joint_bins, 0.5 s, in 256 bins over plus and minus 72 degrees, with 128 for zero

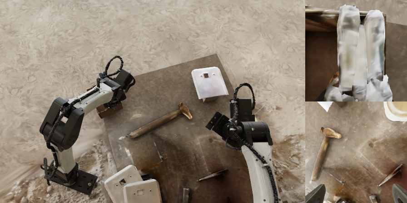R joints 21 93 94 -73 -2 38, 330 -190 228, 27 14 -95, -27 -94 -21, 92. L joints -13 109 72 -44 -20 -59, 381 292 59, 24 30 -92, 74 -67 -3, 55. Camera -4 0 1064, 39 10 -91, 32 -95 4

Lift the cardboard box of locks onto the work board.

128 128 128 128 128 128 251 113 137 137 131 128 128 137
